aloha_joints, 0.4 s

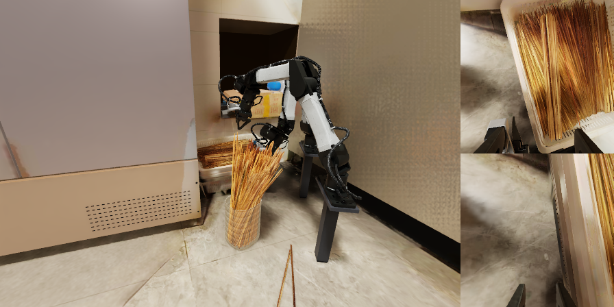R joints 26 102 18 24 12 -2, 266 -141 234, 53 2 -85, 36 -91 20, 28. L joints -44 124 116 -58 -3 -61, 380 -122 450, 34 -25 -91, 25 -91 34, 63. Camera 252 908 681, 15 -92 -35, -99 -16 0
[-0.767, 2.158, 2.028, -1.011, -0.060, -1.066, 0.67, 0.450, 1.786, 0.316, 0.414, 0.215, -0.033, 0.29]

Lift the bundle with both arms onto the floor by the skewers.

[-0.804, 2.268, 2.083, -0.935, -0.103, -1.147, 0.66, 0.231, 1.516, 0.261, 0.195, 0.092, -0.253, 0.30]
